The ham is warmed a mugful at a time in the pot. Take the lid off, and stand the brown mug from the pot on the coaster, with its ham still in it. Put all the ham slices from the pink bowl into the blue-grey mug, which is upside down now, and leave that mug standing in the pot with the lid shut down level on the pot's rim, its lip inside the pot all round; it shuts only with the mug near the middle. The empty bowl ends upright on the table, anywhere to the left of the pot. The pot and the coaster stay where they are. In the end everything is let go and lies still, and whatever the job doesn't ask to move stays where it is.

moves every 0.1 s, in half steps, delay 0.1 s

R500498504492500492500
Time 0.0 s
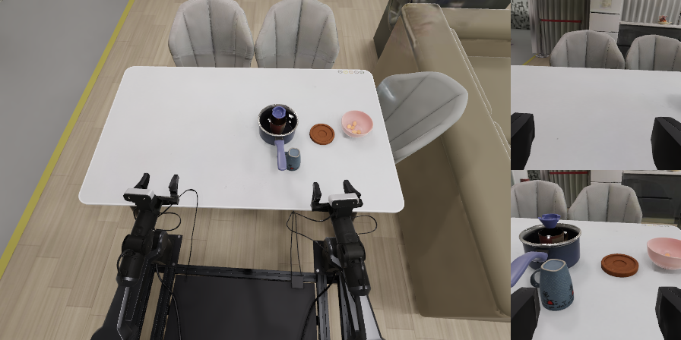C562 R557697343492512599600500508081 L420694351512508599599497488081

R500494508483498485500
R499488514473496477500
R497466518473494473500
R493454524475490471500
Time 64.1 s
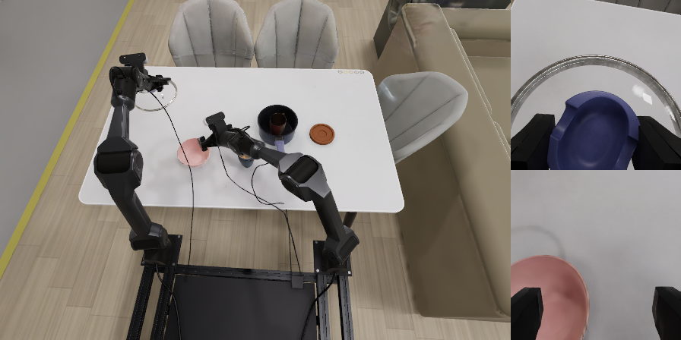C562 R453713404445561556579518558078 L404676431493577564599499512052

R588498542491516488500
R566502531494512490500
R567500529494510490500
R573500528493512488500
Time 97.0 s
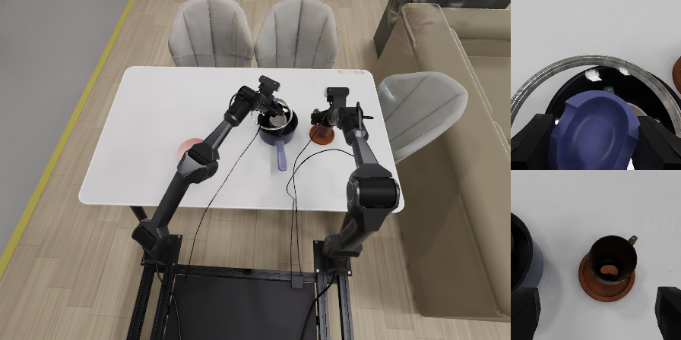C562 R562691407501576565600501497080 L515703429539577551580500439052

L535502488506508496490
L524494495506506496490
L520492495506504496490
L514492495504502496490
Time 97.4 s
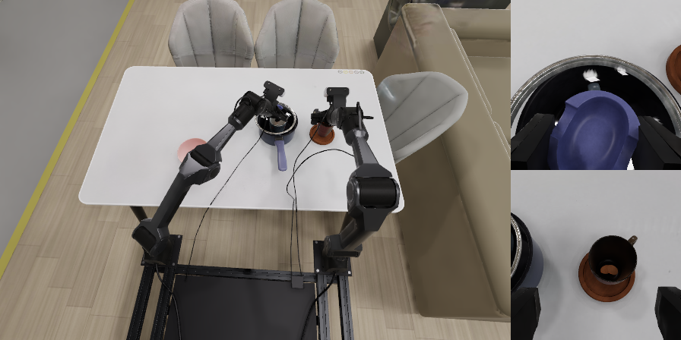C562 R562691407501576565600501497080 L518708428540577550578500437052

L510492498
L506498496
L504502494
L502508494498500500490
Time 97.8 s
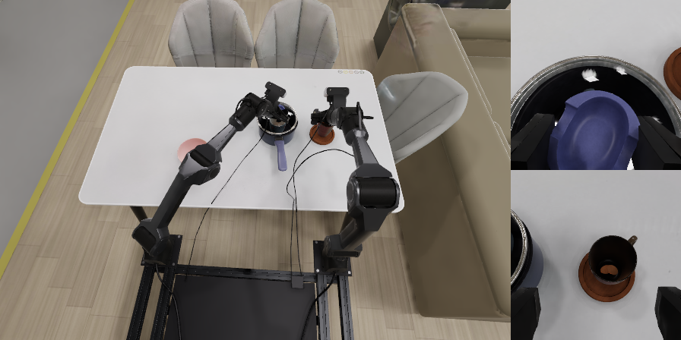C562 R562691407501576565600501497080 L520709428541576551577501436052

L500504496
L500498498
hold
L500498498
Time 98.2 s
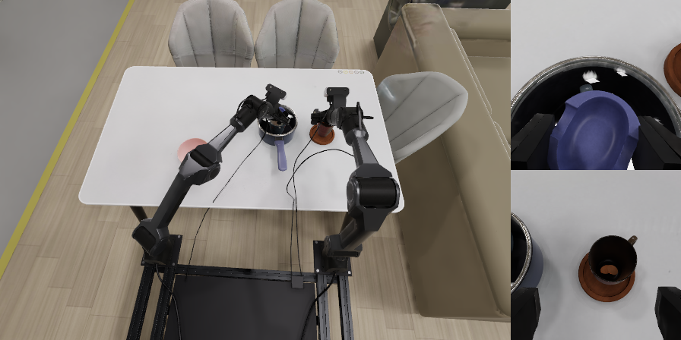C562 R563691407501576565600501497080 L520710428541576550578500437052

L498498496
L498498496
L496498496
L496498496
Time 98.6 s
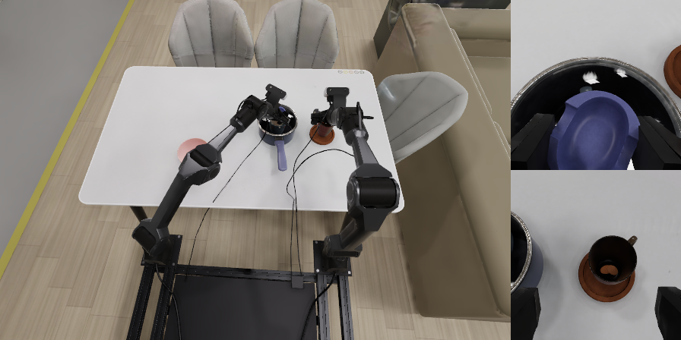C562 R563691407501576565600501497080 L520710429541576551578500437052

L498498496
L498498496
L498498496
L498498496
L498500496
hold
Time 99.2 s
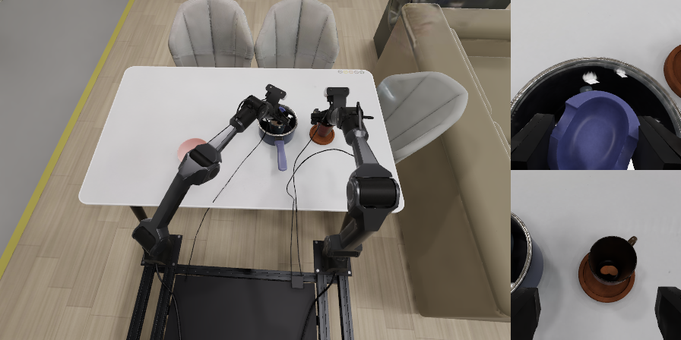C562 R563691407501576565600501497080 L520710428541576551577500437052

hold
hold
hold
L500498498498500500529
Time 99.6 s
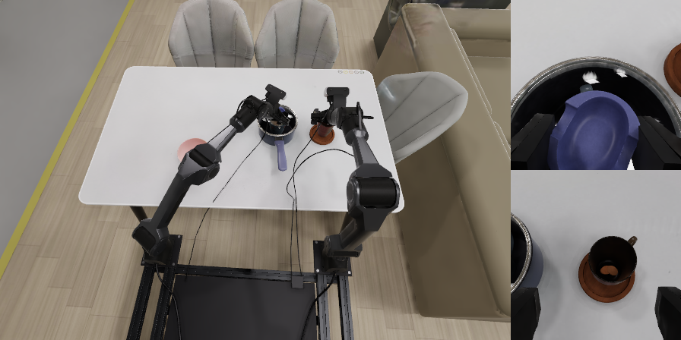C562 R563691407501576565600501497080 L520710428541576551577500437052

L500500498498500500529
L500498500498500500524
L502500502500500498505
hold
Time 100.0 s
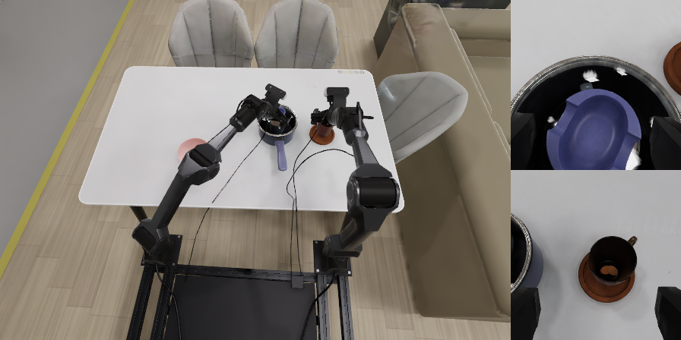C562 R563691407501576565600501497080 L520709428541576550577500437079

L502506500
hold
L494466492
L485430483
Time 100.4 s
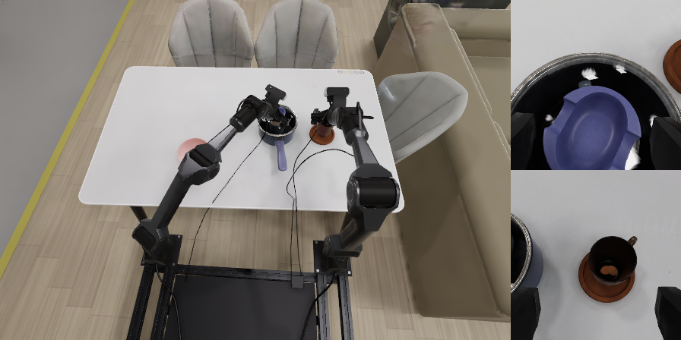C562 R563691407501576565600501497080 L520711427541577549577500437079

L470400463
L457384446500500502500
L451396440
L449414440496500504500
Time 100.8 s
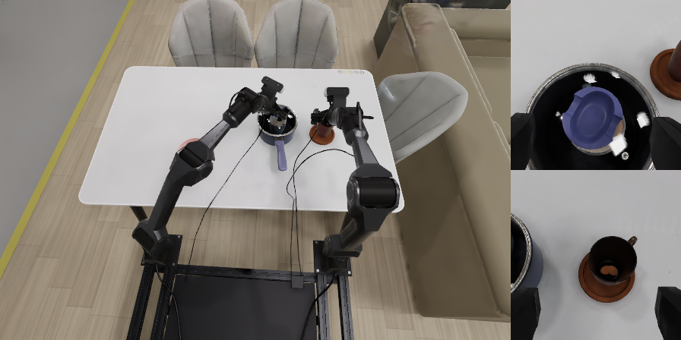C562 R563691407501576565600501497080 L515691421542575551577499437079

L464456462496500504500
L481490481494500506500
L492512492494500506500
L496520496494500506500
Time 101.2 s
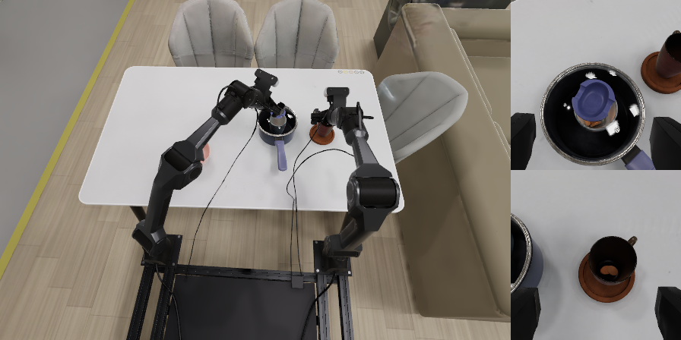C562 R563691407501576565600501497080 L511683416542575551577499437079

L498518498
L498518500
L498516500
L498512502
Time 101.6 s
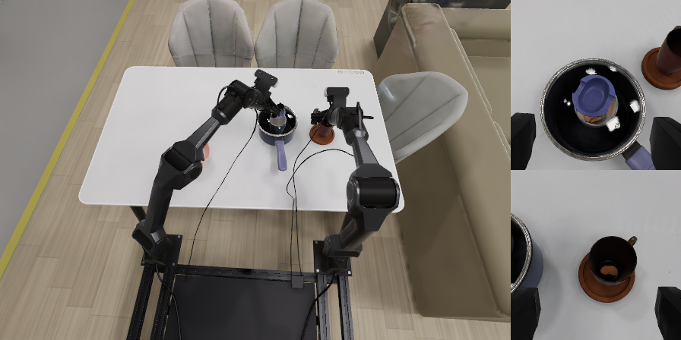C562 R563691407501576565600501497080 L511684416541577550577499437079

L498508502
hold
hold
hold
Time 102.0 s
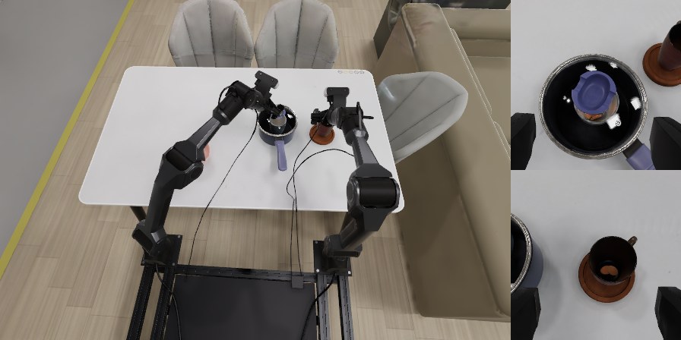C562 R563691407501576565600501497080 L511686416540577549577500437079

hold
hold
hold
hold
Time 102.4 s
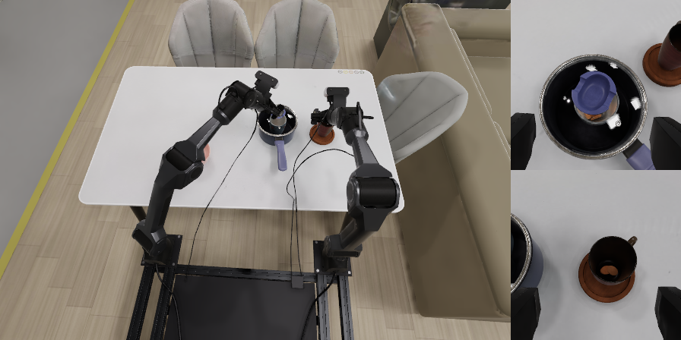C562 R563691407501576565600501497080 L511686416540577549577500437079

hold
hold
hold
hold
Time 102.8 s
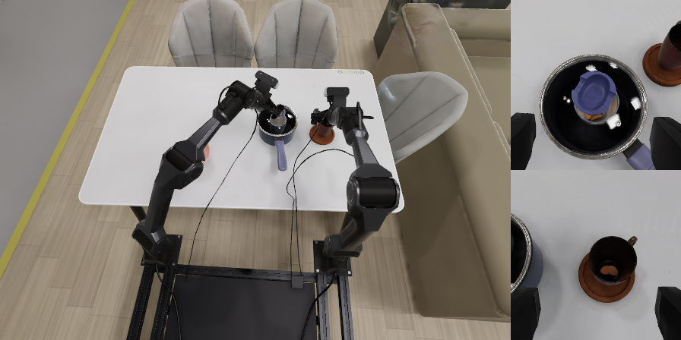C562 R563691407501576565600501497080 L511686416540577549577500437079

hold
hold
hold
hold
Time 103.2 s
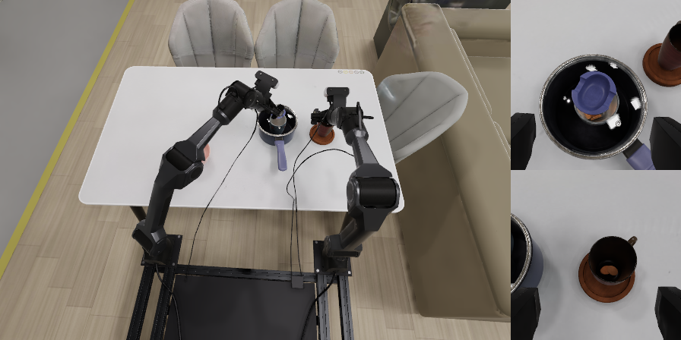C562 R563691407501576565600501497080 L511686416540577549577500437079

done
